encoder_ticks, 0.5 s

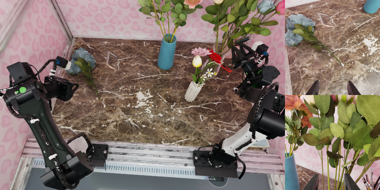R joints -24 102 48 72 -50 12, 450 -367 280, 87 44 22, 44 -90 4, 38. L joints 37 55 71 -78 36 47, 210 334 279, 65 -25 -72, -34 -94 1, 42. Camera -122 28 871, 46 3 -89, 6 -100 0
1774,3203,2599,2870,1483,2182,38,2465,2679,2858,1163,2458,2581,42

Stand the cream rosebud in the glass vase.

1747,3164,2574,2893,1446,2220,39,2465,2679,2858,1163,2458,2581,42
